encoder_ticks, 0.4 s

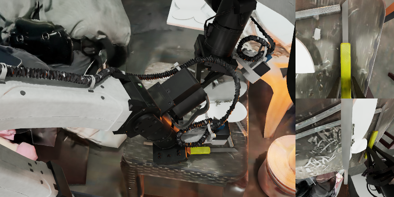R joints 25 120 100 -84 -23 103, 286 -21 96, -37 27 -89, -93 -20 32, 0. L joints -50 83 38 -27 7 28, 164 2 17, 11 -31 -94, -98 -20 -5, 17. Camera -59 -22 582, 51 19 -84, 20 -98 -10
2334,3409,3186,1092,1783,3224,0,1480,2994,2485,1740,2125,2365,17

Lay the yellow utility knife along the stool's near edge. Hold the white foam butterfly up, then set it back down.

2334,3409,3186,1092,1783,3224,0,1479,3006,2492,1756,2145,2377,0
